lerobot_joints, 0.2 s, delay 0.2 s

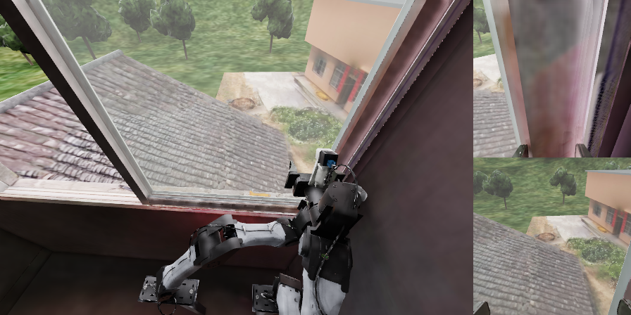R joints -15 44 71 -30 -15 -1, 258 -237 459, 100 -1 -4, -1 -100 1, 92. L joints -70 131 100 24 -37 -4, 313 -359 221, 83 -55 -9, -55 -83 0, 35. Camera -99 -54 841, 70 5 -71, 7 -100 0
{"right_j1.pos": -15.4, "right_j2.pos": 43.8, "right_j3.pos": 71.4, "right_j4.pos": -30.0, "right_j5.pos": -14.8, "right_j6.pos": -1.0, "right_grip.pos": 100, "left_j1.pos": -70.1, "left_j2.pos": 130.8, "left_j3.pos": 100.0, "left_j4.pos": 24.2, "left_j5.pos": -36.5, "left_j6.pos": -3.8, "left_grip.pos": 38}

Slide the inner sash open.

{"right_j1.pos": -15.4, "right_j2.pos": 43.8, "right_j3.pos": 71.4, "right_j4.pos": -30.0, "right_j5.pos": -14.8, "right_j6.pos": -1.0, "right_grip.pos": 100, "left_j1.pos": -70.2, "left_j2.pos": 129.3, "left_j3.pos": 97.5, "left_j4.pos": 26.4, "left_j5.pos": -33.8, "left_j6.pos": -2.9, "left_grip.pos": 37}
